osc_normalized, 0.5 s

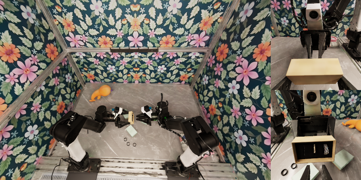R 267 -30 151, -1 99 -16, 100 0 -6, 17. L 263 34 154, 4 -100 -5, -100 -4 2, 76. Camera -103 -46 853, 67 5 -74, 4 -100 -3

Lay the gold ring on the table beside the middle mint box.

[-0.002, 0.031, -0.004, 0.005, 0.000, 0.001, 0.65, 0.000, 0.000, 0.000, 0.000, 0.000, 0.000, -0.60]
